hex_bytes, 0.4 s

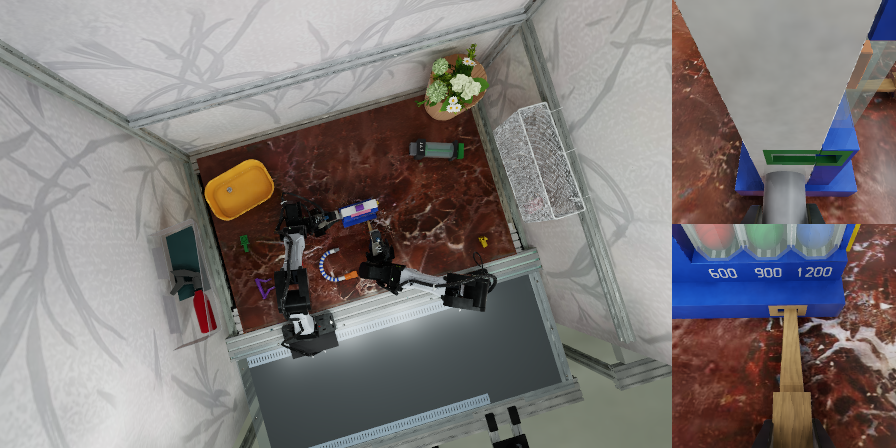R 143 1354 5, -19 70 68, 96 -1 29, 19. L -6 1336 91, 83 50 26, 31 -1 -95, 22. Camera 1378, 0 100 5, 100 0 0

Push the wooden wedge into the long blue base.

83280E8757EE86A81AEBC800800800800800800E33
